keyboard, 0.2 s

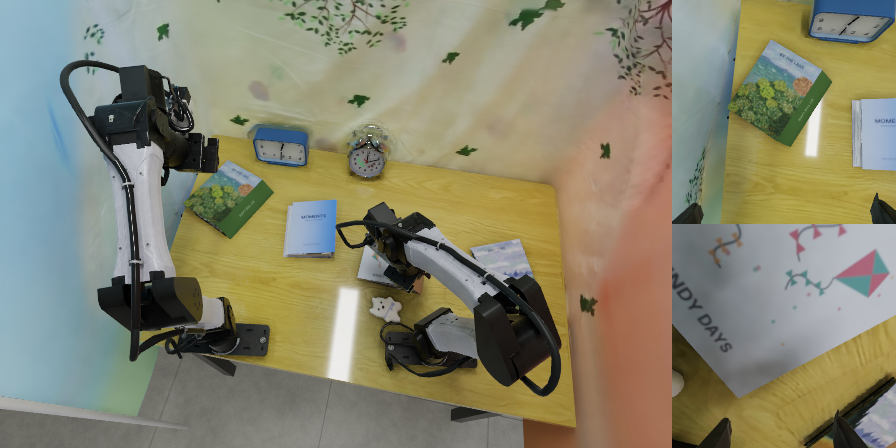R 182 878 350, 31 94 15, 57 -31 76, 55. L -279 642 488, 2 89 45, 100 0 -4, 92. Camera 952, 0 88 48, 100 0 0

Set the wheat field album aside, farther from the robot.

R> d21 f2 w6 i4 e6 l4 x6
